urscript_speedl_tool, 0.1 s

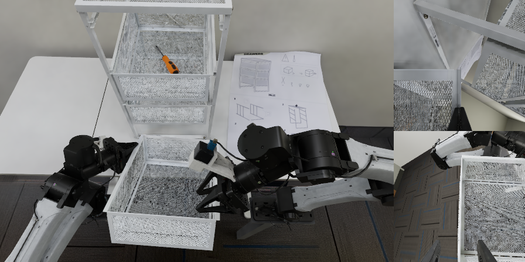R 20 502 121, -78 56 -27, 3 47 88, 44. L -192 695 340, 63 43 65, 6 -86 51, 3. Camera 828, 1 87 50, 100 -2 0

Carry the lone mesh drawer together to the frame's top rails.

speedl(in_tool([-0.060, 0.021, -0.052, -0.39, 0.10, -0.60]), a=5) # right
rq_move(134) # right
speedl(in_tool([0.000, 0.000, 0.000, 0.00, 0.00, 0.00]), a=5) # left
rq_move(255) # left
